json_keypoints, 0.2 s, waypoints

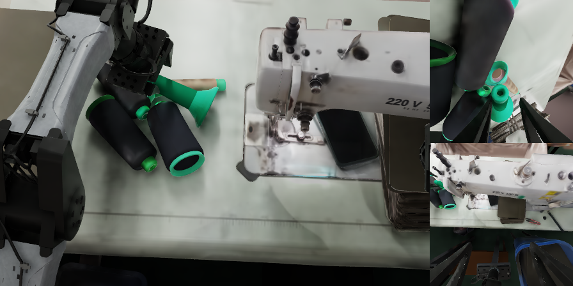R 273 -275 318, 50 -1 -86, 0 -100 1, 95. L 541 87 77, 24 -31 -92, 86 -38 35, 46. Camera -1 -4 849, 48 0 -88, 0 -100 0
{"right": {"points": [212.3, -273.5, 421.5, 272.8, -217.5, 317.2, 272.9, -332.0, 318.6]}, "left": {"points": [512.2, 124.7, 187.5, 568.9, 74.7, 88.7, 512.3, 100.0, 65.5]}}

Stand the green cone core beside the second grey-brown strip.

{"left": {"points": [515.4, 121.4, 173.7, 570.9, 74.9, 72.8, 515.2, 100.1, 51.3]}}
